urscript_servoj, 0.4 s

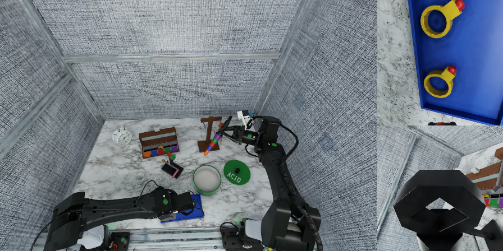R joints -13 80 65 -13 -75 36, 359 -222 318, 45 88 -13, 36 -32 -88, 20. L joints -74 96 66 -57 -17 11, 127 26 77, 30 3 -95, -95 -7 -30, 12. Camera -61 -66 846, 66 -1 -76, -3 -100 -1
servoj([-0.2353, 1.3963, 1.1299, -0.2201, -1.3013, 0.6230]) # right
rq_move(200) # right
servoj([-1.2979, 1.6823, 1.1504, -0.9909, -0.3010, 0.1919]) # left
rq_move(222) # left

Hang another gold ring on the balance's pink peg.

rq_move(255) # right
servoj([-1.2661, 1.3128, 0.7068, -0.2617, -0.5148, -0.0681]) # left
rq_move(255) # left
